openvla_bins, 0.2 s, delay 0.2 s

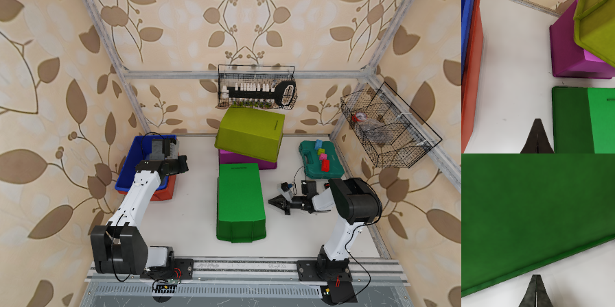R 190 229 920, -94 6 33, 23 -58 78, 0. L -197 49 851, 28 0 96, 93 -24 -27, 0. Camera 888, -1 -65 -76

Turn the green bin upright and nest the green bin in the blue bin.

129 127 128 128 128 128 0 127 128 128 129 127 128 0
